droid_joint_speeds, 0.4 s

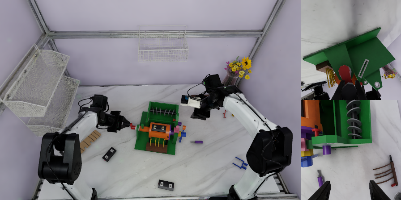R joints 12 100 88 -55 -17 -65, 392 -171 175, 30 35 -88, 95 -22 24, 58. L joints -4 97 65 -35 39 -84, 360 166 115, 24 -66 -71, 88 -15 44, 17. Camera -116 60 878, 64 -2 -77, -2 -100 0

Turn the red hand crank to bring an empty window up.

[-0.29, 0.03, -0.19, 0.28, -0.15, -0.27, 0.38, -0.01, 0.05, 0.05, 0.00, 0.00, -0.01, 1.00]
